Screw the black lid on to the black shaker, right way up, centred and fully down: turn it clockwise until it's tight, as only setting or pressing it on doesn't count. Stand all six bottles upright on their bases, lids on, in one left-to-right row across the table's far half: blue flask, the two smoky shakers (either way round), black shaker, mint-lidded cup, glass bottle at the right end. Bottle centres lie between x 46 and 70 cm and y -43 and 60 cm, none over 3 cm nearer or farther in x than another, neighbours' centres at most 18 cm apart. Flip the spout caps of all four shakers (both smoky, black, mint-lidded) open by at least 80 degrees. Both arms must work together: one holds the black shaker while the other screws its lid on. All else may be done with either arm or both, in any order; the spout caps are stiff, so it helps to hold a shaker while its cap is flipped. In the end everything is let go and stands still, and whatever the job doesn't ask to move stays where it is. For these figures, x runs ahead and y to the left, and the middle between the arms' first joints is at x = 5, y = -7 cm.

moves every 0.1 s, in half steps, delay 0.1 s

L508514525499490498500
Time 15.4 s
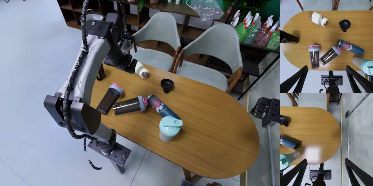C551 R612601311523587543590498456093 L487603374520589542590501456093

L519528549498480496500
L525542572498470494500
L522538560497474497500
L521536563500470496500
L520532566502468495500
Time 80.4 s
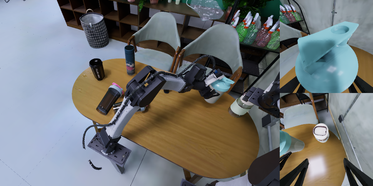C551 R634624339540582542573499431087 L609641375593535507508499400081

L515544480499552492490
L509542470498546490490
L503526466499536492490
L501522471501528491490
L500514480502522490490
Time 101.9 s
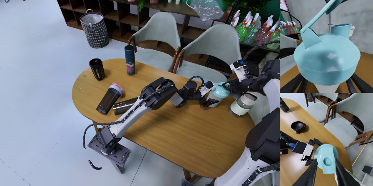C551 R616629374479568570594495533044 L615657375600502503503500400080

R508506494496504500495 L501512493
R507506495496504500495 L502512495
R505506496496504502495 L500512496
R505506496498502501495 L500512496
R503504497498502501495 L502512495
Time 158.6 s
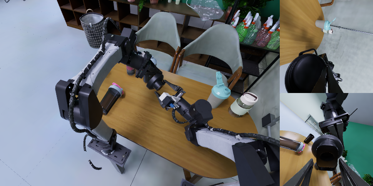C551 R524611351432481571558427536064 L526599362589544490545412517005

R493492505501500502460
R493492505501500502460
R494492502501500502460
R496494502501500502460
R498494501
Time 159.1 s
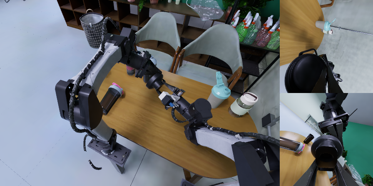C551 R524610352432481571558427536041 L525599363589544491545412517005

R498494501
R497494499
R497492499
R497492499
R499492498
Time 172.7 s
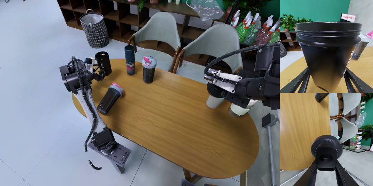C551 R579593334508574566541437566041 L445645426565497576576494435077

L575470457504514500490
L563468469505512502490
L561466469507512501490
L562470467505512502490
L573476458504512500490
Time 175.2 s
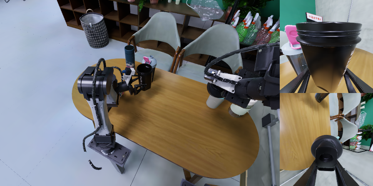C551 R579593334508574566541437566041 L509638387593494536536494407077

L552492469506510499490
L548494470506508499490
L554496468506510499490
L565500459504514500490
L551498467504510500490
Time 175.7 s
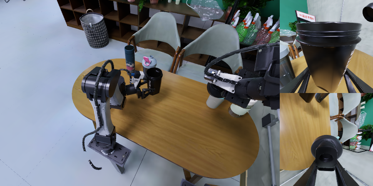C551 R579593334508574566541437566041 L522638378597494524523494403077

L548502470504508500490
L554504468504510500490
L566504461506514499490
L553506471504510500490
L551510476504508500490
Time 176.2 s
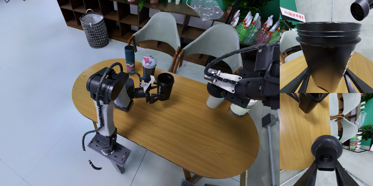C551 R579593334508574566541437566041 L534638368599494510509494401077

L557510475504508500490
L569510468504512500490
L555508476506510499490
L554510479506508499490
L558514477504508500490
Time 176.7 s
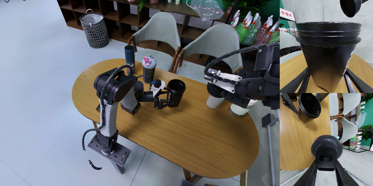C551 R579593334508574566541437566041 L545639359600494497497495400077

L571514467504510500490
L556512474504508500490
R507510495492496497490 L555514476504506500490
R511522491483490496490 L559520475503508501490
R516530487476486495490 L571522467503510501490
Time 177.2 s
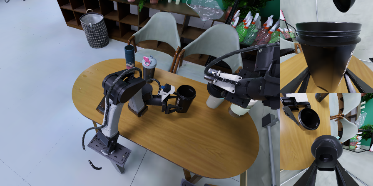C551 R579593334508574566541437566041 L555640351599493488487496401077

R509524485479486496490 L558520473503508503490
R505524482479482496490 L556522474503506503490
R506524478477480497490 L560524472502506504490
R509528476474478496490 L570532465502508506490
R505524481477482497490 L557530471501506506490
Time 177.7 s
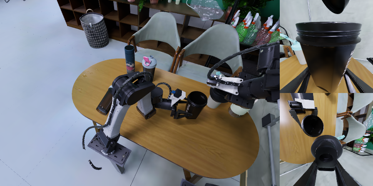C551 R584598332507583556534445576041 L568642342597493476476498403077

R503528477475480498490 L555532472502504506490
R505530476472478497490 L560536472502504506490
R510534474471476497490 L568540466502506506490
R516544471466474497490 L571548456503510507490
R517550469462470497490 L569550457504510509490
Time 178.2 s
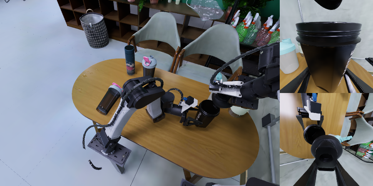C551 R587603331506589545526455586041 L578646334595494469468498405077

R511540471467474499490 L554544473504506509490
R511546471466470497490 L542556482504506509490
R513548468465470495490 L532564488504506509490
R509540470470474496490 L525560493504504509490
R507544471470474496490 L515556495503502507490
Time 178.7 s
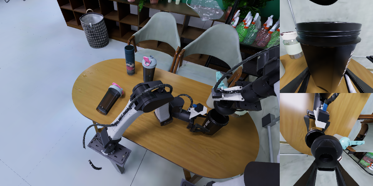C551 R592611329503595530512470595041 L588652327592497461461498408077

R505544472470476496490 L509544496
R504546470470478496490 L506542499
R504546470470480496490 L504538498
R501536471475486498490 L506522499506500498490
R497524473480490500490 L506516499507500495490
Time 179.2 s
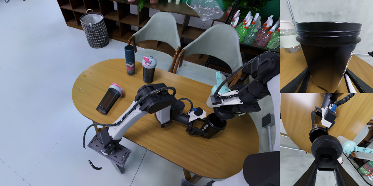C551 R594618328504598519497482598041 L589662326592501460460495408077

R495516474485494500490 L506514499506500493490
R493514475486494502490 L506522499505500496490
R493514475486496502490 L504526500
R492512477487496501490 L506524499
R493510479488498503490 L504524500
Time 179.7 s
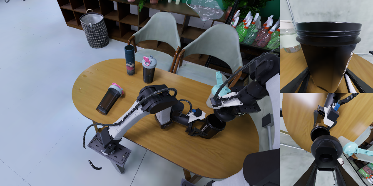C551 R595620327504599516494484599041 L589663327592500460460497408077

R495506483490498502490 L504524498
R495502489494500502490 L504524498
R498502494 L502524499
L502524499
L502524499
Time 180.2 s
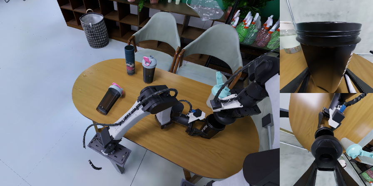C551 R594621324503599511494489599041 L590663327592498460460498408077

L502524499
L501524497
L499522498501500506490
L499524498499500507490
L499522498499500507490
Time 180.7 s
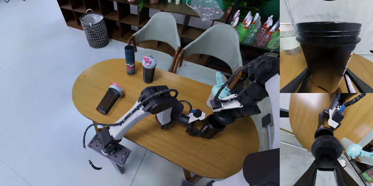C551 R594621324503599511494489599041 L590663326591497459459500409077

L497522499499500507490
L497522499497498508490
L497522499497498508490
L497520499497498508490
L498520501497498508490
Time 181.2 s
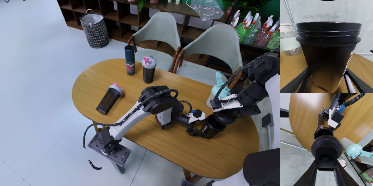C551 R594621324503599511494489599041 L590663326591497459459501409077

L497520499497498508490
L497520499497500508490
L497520499497498508490
L497520499497498508490
L498520501497498508490
L497520499497500508490
R499516503492502501490 L497520499497500508490
R496532502482504503490 L497520499497500508490
R498544501477506503490 L497520499497500508490
R498546494477506503490 L497520499497500508490
R496536491485504500490 L498520501497498508490
R496528491493502499490 L497520499497498508490
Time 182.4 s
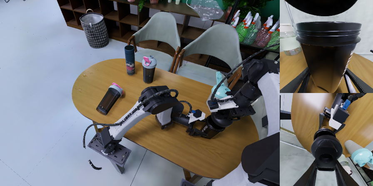C551 R595627325500600502496498600041 L590663326591497459459501409077

R498524496 L497520499497500508490
R500520500 L498520501497498508490
R502510504504500494490 L497520499497500508490
R504510500501500493490 L497520499497500508490
R507508501503500492490 L497520499497500508490
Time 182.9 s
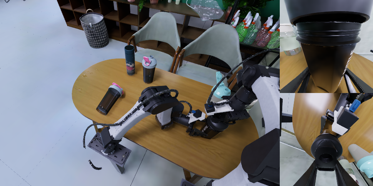C551 R593634324497600498497502600041 L590663326591497459459502409077

R507510501503500492490 L496520500497500508490
R507512501503500492490 L496520502497500508490
R509512501501500493490 L496520500497500508490
R510512502501502493490 L496518500497500508490
R510512502499500494490 L496518500497500508490
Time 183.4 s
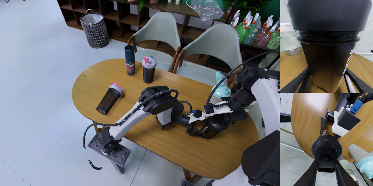C551 R593635324497600499497501600041 L590663326591497459459501409077

R510512502499500494490 L494518501497500508490
R510512502499500494490 L496520500497500508490
R510512502499500494490 L496518500497500508490
R508512503499500494490 L496518500497500508490
R508512503498500494490 L494518501497500508490
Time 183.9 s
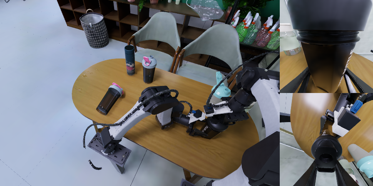C551 R593635324498600500497500600041 L590663326591497459459501409077

R510512502498500494490 L496520500497500508490
R510512502498502494490 L494518501497500508490
R510512502498502494490 L496518500497500508490
R508512503498500494490 L496518500497500508490
R510512502498500494490 L494518501497500508490
R510510502498500494490 L494518501497500508490
R510516502498518494490 L496520500497500508490
R510522502498534494490 L494520501497500508490
R507522501498548494490 L494518501497500508490
R507520501498556494490 L496518500497500508490
R507520501498562494490 L496518500497500508490
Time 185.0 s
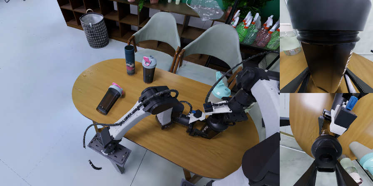C551 R593635324498600501509499600041 L590663326591497459459501409077

R507520501497564497490 L496518500497500508490
R507520501497566497490 L496518500497500508490
R507520501498566496490 L494518501497500508490
R507520501498568496490 L496518500497500508490
R507520501498568496490 L496518500497500508490
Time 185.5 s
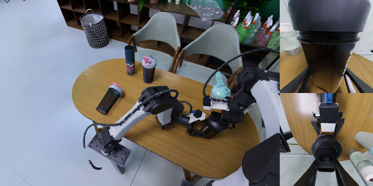C551 R592635324498600501541500591041 L590663326591497459459501409077

R508520503496552495490 L494518501497500508490
R508518503496534495490 L496518500497500508490
R508518503496522495490 L496518500497500508490
R509518505496514495490 L496518500497500508490
R509518505496510495490 L494518501497500508490
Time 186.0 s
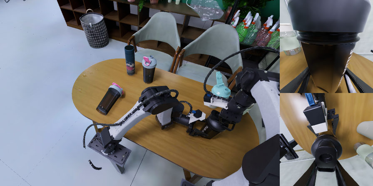C551 R592635325498600501560500580041 L590663326591497459459501409077

R509518505496508495490 L494518501497500508490
R509518505496508495490 L496518500497500508490
R511518504496508495490 L496518500497500508490
R511518504496506495490 L494518501497500508490
R509518505496506495490 L494518501497500508490
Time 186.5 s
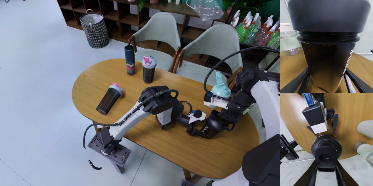C551 R592635325498600501561500579041 L590663326591497459459501409077

R509518505496506495490 L496518500497500508490
R509518505496506495490 L494518501497500508490
R509518505496506495490 L496518500497500508490
R509518505496522495490 L496518500497500508490
R508518503497538497490 L494518501497500508490
R508518503498552496490 L496518500497500508490
R508518503498558496490 L496518500497500508490
R507516506498560494490 L496518500497500508490
R507510506498560494490 L496518500497500508490
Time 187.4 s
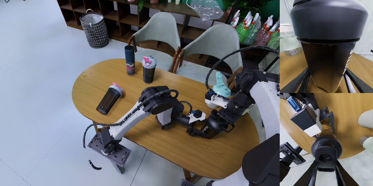C551 R592636325498600501576501565041 L590663326591497459459502409077

R509508505499560494490 L496518500497500508490
R507508506499560494490 L494518502497500508490
R507508506499560494490 L496518502497500508490
R507506506499562494490 L496518500497500508490
R509506507499546494490 L496518500497500508490
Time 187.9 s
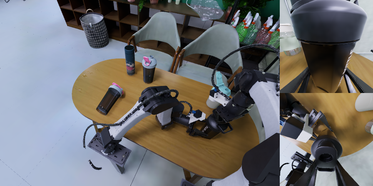C551 R592637325498600500595502532041 L590663326591497459459502409077

R509506507499530494490 L496518502497500508490
R509506507501516493490 L496518502497500508490
R509506507501508491490 L496518500497500508490
R512506508501506491490 L496518500497500508490
R511506506501504491490 L496518500497500508490
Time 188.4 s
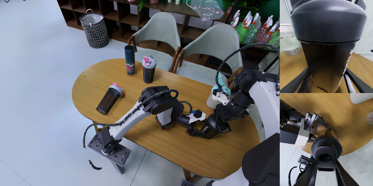C551 R592637325497600500598502518041 L590663326591497459459502409077

R511506506501502491490 L496518500497500508490
R511506506499502494490 L496518500497500508490
R511506504499502494490 L496518500497500508490
R511506504499502494490 L496518500497500508490
R511506504499500494490 L496518500497500508490
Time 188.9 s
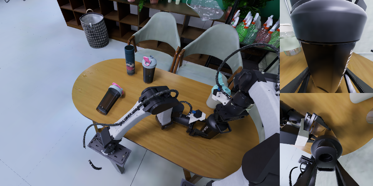C551 R592637325498600500599502517041 L590663326591497459459502409077

R511506504 L496518502497500508490
R511506504 L496518502497500508490
R511506504 L496518500497500508490
R511506504 L496518500497500508490
R511506504 L496518500497500508490
R511506504 L496518500497500508490
R509506505500516496490 L496518500497500508490
R508506503500534496490 L496518500497500508490
R508506503500548496490 L496518500497500508490
R508506503500556496490 L496516500497500508490
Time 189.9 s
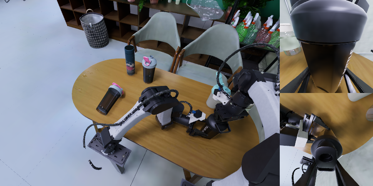C551 R592637325499600500600501509041 L590663326591497459459502409077

R508506503500560496490 L496518500497500508490
R508506503500562496490 L496518500497500508490
R508506503500564496490 L496518500497500508490
R510506502499566494490 L496518500497500508490
R510506502498566494490 L496516500497500508490
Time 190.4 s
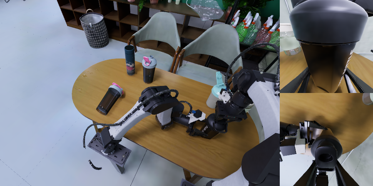C551 R592637326498600501597502477041 L590664326591497459459502409077

R512506502498568494490 L496516500497500508490
R512506502498568494490 L496516500497500508490
R512506502498570494490 L497516499497500508490
R513506501498570494490 L497516499497500508490
R513506501498570494490 L497516499499500507490
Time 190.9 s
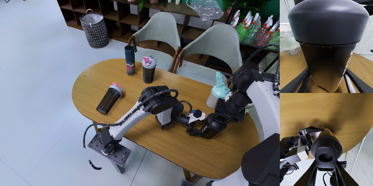C551 R592637327498600502584502445041 L590664326591497459459501409076

R513506499496570495490 L497516499499500507490
R513506499496568495490 L497516497499500507490
R512506497496568495490 L497516497499500507490
R512506497494570496490 L497516497499500507490
R511506495494570496490 L497516497499500507490
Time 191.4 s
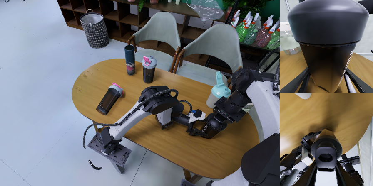C551 R593637327499600503559503419041 L590664327591497459459500409076

R511506495494572496490 L497516497
R511506495494572496490 L495516498
R511506495494572496490 L497516497
R511506495494562496490 L495516498
R511504495495554498490 L495516498
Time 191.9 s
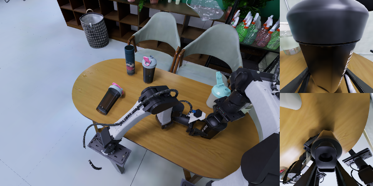C551 R593637327502600503535502406041 L590664326591497458458501409076

R511504495496544500490 L496514500498498505490
R509504496496538502490 L496514500498496505490
R509504496496534502490 L497512499498496505490
R509504496496534502490 L496512502498496505490
R507504497496534502490 L498512501498496505490
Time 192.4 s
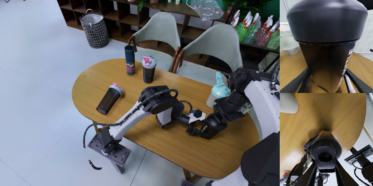C551 R593637327503600502529501404041 L590664326591498458458501409076

R508504499496534502490 L498512501498496505490
R510504498496534502490 L498512501498496505490
R508502499496532502490 L498512501498496505490
R508502499498532501490 L498512501498496505490
R508502499498532501490 L498512501498496505490
R508504499498532501490 L498512501498496505490
R507502497496522502517 L496514500498496505490
R509502496496512502517 L496518500498496505490
R507502497498512501516 L498516501498496505490
R500492496 L498518501496498506490
R500462496506500499500 L496518500496498506490
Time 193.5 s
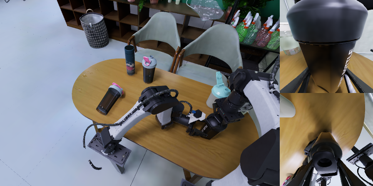C551 R595639327503600500522499402057 L590664326591498459459502409076

R498438496511498500500 L496518500496498506490
R498434496511498500500 L496518500496498506490
R497426493512496493500 L496518500496498506490
R493430483511494484500 L496518500496498506490
R490436482509492485500 L496518500496498506490
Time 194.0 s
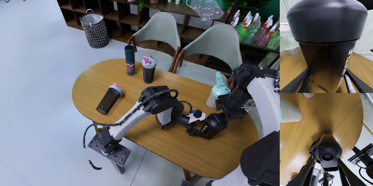C551 R597634329507600504519502402057 L590664326591497459459502409076

R493434483513492475500 L496518500496498506490
R494436487513490464500 L496518500496498506490
R502438488515490454500 L496518500496498506490
R507446491514492452500 L496518500496498506490
R511458491510494463500 L496518500496498506490
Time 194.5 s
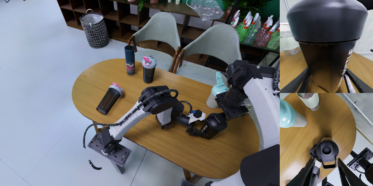C551 R596627328526596508523502403057 L590664326591497459459502409076

R515460495511496460500 L496518500496498506490
R515460495511494456500 L496518500496498506490
R514464496513492449500 L496518500496498506490
R516464497516494445500 L496518500496498506490
R516464497515496459500 L496518500496498506490
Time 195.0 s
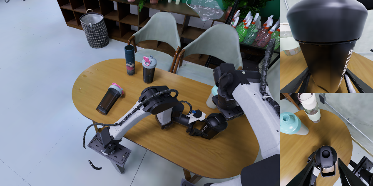C551 R598626328551586511525497403057 L590664326591497459459502409076

R513462499513498475500 L496518500496498506490
R508460499512498488500 L496518500496498506490
R502464495508496494500 L496518500496498506490
R499468492507494497500 L496518500496498506490
R496470491506494498500 L496518500496498506490
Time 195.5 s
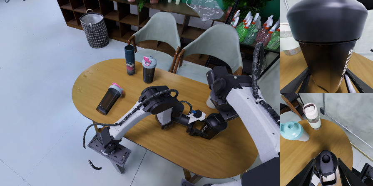C551 R600625329562577513524497403057 L590664326591497459459502409076

R496474491504494498500 L496518500496498506490
R496484495 L496518500496498506490
R497494499 L496520500496498506490
L496518500496498506490
L496518500496498506490
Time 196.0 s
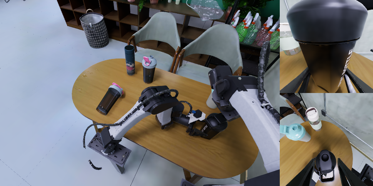C551 R600621328562576517526500403057 L590664326591497459459502409076

L496518500496498506490
L496518500496498506490
L496518500496498506490
R498504501 L496518500496498506490
R498504501 L496518500496498506490
R498504501 L496518500496498506490
R498504501 L496518500496498506490
L496518500496498506490
R508532508501490502500 L496518500496498506490
R515560515499480503500 L496518500496498506490
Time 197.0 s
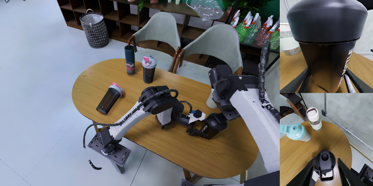C551 R600621328562576517527499404057 L590664326591497459459502409076

R515560515499478503500 L496518500496498506490
R516546521503482503500 L496518500496498506490
R515532529512484502500 L496518500496498506490
R517530523512488502500 L496518500496498506490
R516528517510492502500 L496518500496498506490
